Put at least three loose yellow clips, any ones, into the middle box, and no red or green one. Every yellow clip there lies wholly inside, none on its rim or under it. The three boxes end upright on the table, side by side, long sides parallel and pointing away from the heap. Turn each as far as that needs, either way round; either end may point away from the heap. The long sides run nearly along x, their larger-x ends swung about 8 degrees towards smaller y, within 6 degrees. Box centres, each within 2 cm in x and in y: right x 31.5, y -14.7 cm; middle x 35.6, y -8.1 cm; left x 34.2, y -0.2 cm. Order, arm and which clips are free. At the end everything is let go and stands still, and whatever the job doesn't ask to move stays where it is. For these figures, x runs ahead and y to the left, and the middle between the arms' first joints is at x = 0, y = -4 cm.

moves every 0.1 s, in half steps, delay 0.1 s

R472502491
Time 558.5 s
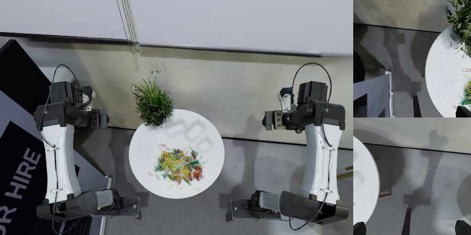C558 R594662341496588547600505501092 L418658343504588547600495499092

R442504485500498500500
R441504481
R440496479504506498500
R437494478504510498500
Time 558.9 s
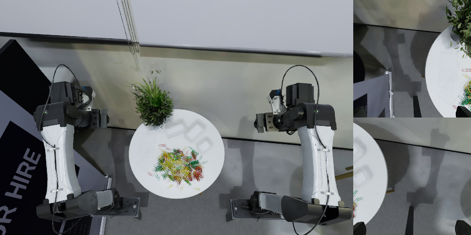C558 R582663339492589545600505507092 L418658343504588547600495499092

R426496479504512498500
R455496483504514498500
R457498489502516499500
R449500490501516497500
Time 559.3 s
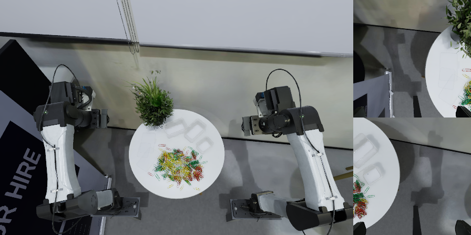C558 R572663337493589545600504507092 L418658343504588547600495499092

R430504491499514498500
R448502497499516498500
R449496499504518498500
R441484496509516500500
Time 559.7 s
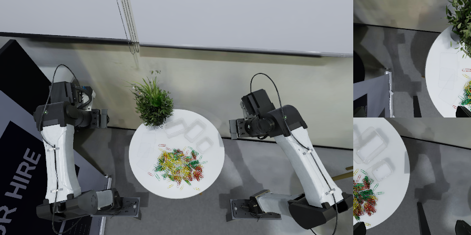C558 R558666334495591541600502508092 L418658343504588547600495499092

R427476494512514501500
R446478498510516502500
R446484498510516502500
R438486495510516502500
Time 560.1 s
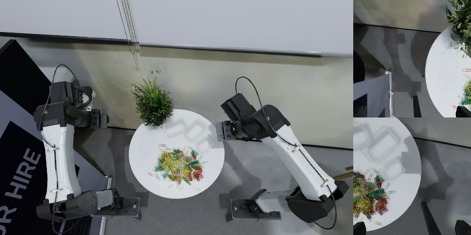C558 R547665332495590542600502507092 L418658343504588547600495499092

R424486493508512503500
R444488497508514503500
R444488497508514503500
R438486493510512502500
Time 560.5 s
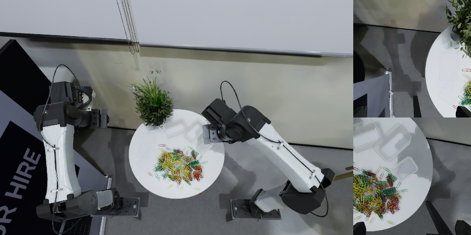C558 R535666330496591542600501506092 L418658343504588547600495499092

R427486494510510502500
R441488496508512503500
R452488500508514503500
R461484500509512505500
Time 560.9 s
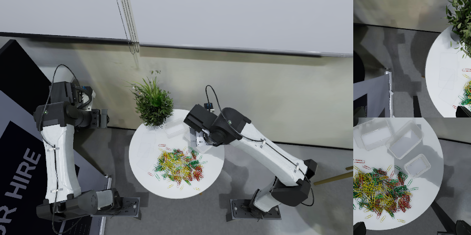C558 R525666328498591542600501504092 L418658343504588547600495499092

R463486501509510505500
R470488501508508503500
R474488501508508503500
R478488501508508503500
